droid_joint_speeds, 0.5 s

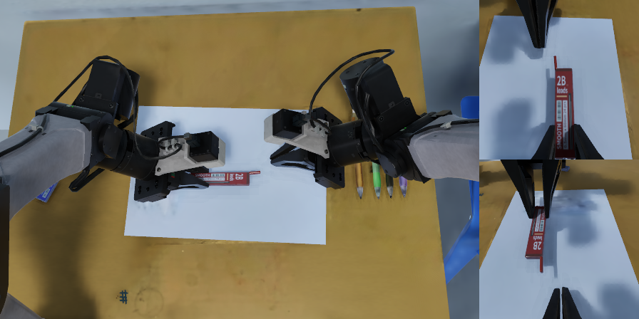R joints 32 115 53 11 -45 -40, 292 21 34, 0 84 -54, 100 -2 -2, 4. L joints -14 98 49 -29 42 73, 264 136 43, -3 -67 -74, -100 2 2, 19. Camera -6 15 871, 34 7 -94, 1 -100 -7

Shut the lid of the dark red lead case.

[0.11, 0.05, 0.07, 0.05, 0.06, 0.11, 1.00, 0.00, 0.00, 0.00, 0.00, 0.00, 0.00, 0.87]
